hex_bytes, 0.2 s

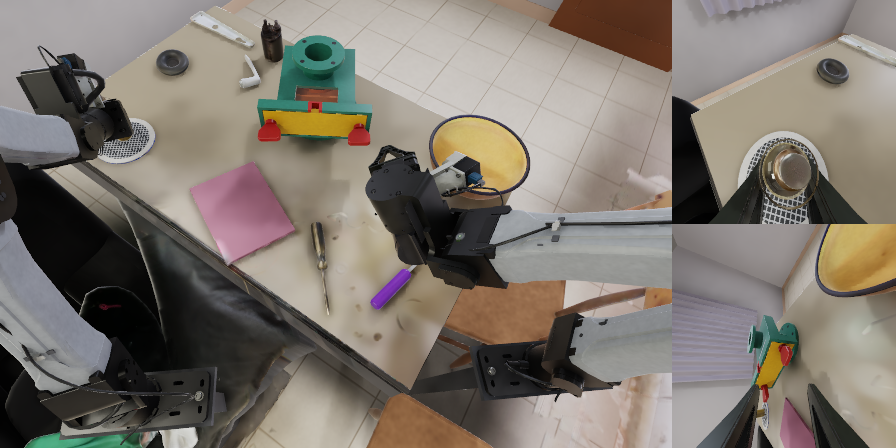R 108 452 348, -6 34 94, 36 88 -30, 51. L -436 539 518, -26 57 78, 95 0 31, 36. Camera 605, 4 89 46, 100 -4 0

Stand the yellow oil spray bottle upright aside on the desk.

80080080080080080073F806801802800800800C21
